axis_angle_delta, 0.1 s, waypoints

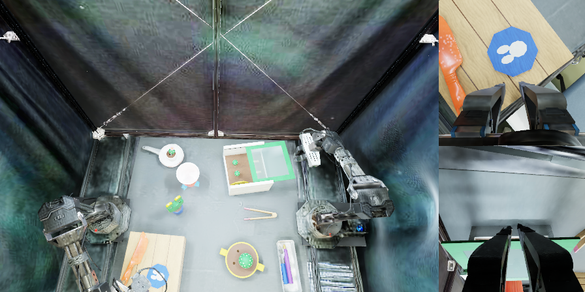R 268 -365 110, -6 30 -95, -99 -17 1, 5. L -264 242 122, 34 -28 -90, -65 -76 -1, 18. Camera -210 -10 1220, 43 -1 -90, 2 -100 2

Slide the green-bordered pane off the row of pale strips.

right position: 0.2 0.1 -0.7; rotation: 0.42 -0.63 -0.65 0.8; gripper: 0.6
left position: -0.1 0.0 -0.1; rotation: 0.04 0.43 0.90 0.3; gripper: 1.7
